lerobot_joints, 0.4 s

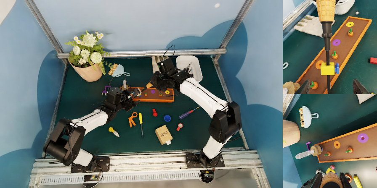R joints 31 103 89 -38 -9 64, 402 -41 197, 44 43 -79, -37 -72 -59, 26. L joints -28 89 41 19 17 28, 350 62 132, 59 -65 -49, -81 -52 -29, 60. Camera -88 44 935, 49 -2 -87, -3 -100 1
{"right_j1.pos": 30.7, "right_j2.pos": 102.9, "right_j3.pos": 88.8, "right_j4.pos": -37.8, "right_j5.pos": -8.9, "right_j6.pos": 64.5, "right_grip.pos": 29, "left_j1.pos": -27.6, "left_j2.pos": 89.2, "left_j3.pos": 40.6, "left_j4.pos": 18.6, "left_j5.pos": 17.2, "left_j6.pos": 28.3, "left_grip.pos": 65}

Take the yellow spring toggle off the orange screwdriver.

{"right_j1.pos": 30.7, "right_j2.pos": 102.9, "right_j3.pos": 88.8, "right_j4.pos": -37.8, "right_j5.pos": -8.9, "right_j6.pos": 64.5, "right_grip.pos": 0, "left_j1.pos": -28.5, "left_j2.pos": 94.9, "left_j3.pos": 44.2, "left_j4.pos": 21.4, "left_j5.pos": 16.4, "left_j6.pos": 26.9, "left_grip.pos": 66}
